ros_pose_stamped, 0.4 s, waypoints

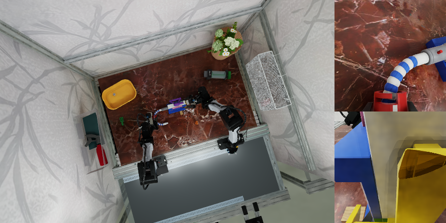R 368 -26 52, 0 97 -25, 100 0 1, 41. L 331 208 44, 62 -42 -66, -31 -91 28, 33. Camera 285 116 1378, 5 -1 -100, -27 -96 0
right_pose: {position: {x: 0.3684, y: -0.0264, z: 0.0520}, orientation: {x: -0.557, y: -0.559, z: -0.436, w: 0.432}}
right_gripper: {position: 0.0407}
left_pose: {position: {x: 0.3313, y: 0.2083, z: 0.0441}, orientation: {x: 0.907, y: -0.097, z: 0.363, w: 0.191}}
left_gripper: {position: 0.0334}

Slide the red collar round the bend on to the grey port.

right_pose: {position: {x: 0.3681, y: -0.0262, z: 0.0520}, orientation: {x: -0.557, y: -0.559, z: -0.436, w: 0.433}}
right_gripper: {position: 0.0296}
left_pose: {position: {x: 0.3404, y: 0.2056, z: 0.0434}, orientation: {x: 0.904, y: -0.168, z: 0.335, w: 0.205}}
left_gripper: {position: 0.0230}
